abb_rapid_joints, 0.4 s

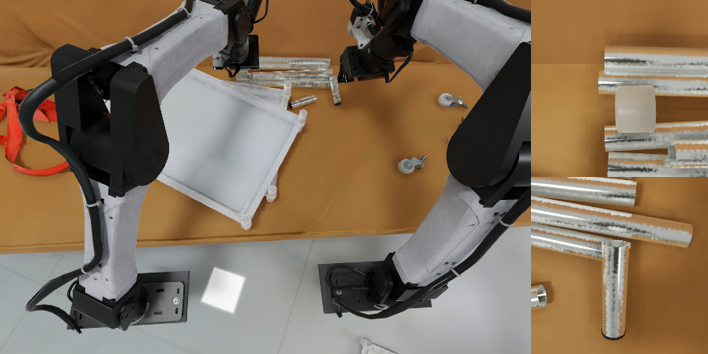R joints -1 117 96 -48 -3 -9, 477 -243 100, 36 7 -93, 16 -99 -1, 50. L joints -26 136 120 -45 -13 -23, 537 34 90, 53 0 -85, 1 -100 0, 58. Camera 43 3 567, 36 -5 -93, -5 -100 4
T_ROB_R: MoveAbsJ [-0.6,116.9,95.8,-48.0,-3.3,-9.1], vmax, fine, tool0;
T_ROB_R: g_MoveTo 49.7;
T_ROB_L: MoveAbsJ [-25.8,136.0,120.1,-45.4,-13.0,-22.7], vmax, fine, tool0;
T_ROB_L: g_MoveTo 58.2;

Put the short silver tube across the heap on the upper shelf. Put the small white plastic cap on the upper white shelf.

T_ROB_R: MoveAbsJ [-0.1,117.3,95.5,-47.3,-3.1,-8.9], vmax, fine, tool0;
T_ROB_R: g_MoveTo 48.6;
T_ROB_L: MoveAbsJ [-26.1,136.6,121.3,-45.0,-13.7,-22.8], vmax, fine, tool0;
T_ROB_L: g_MoveTo 56.7;
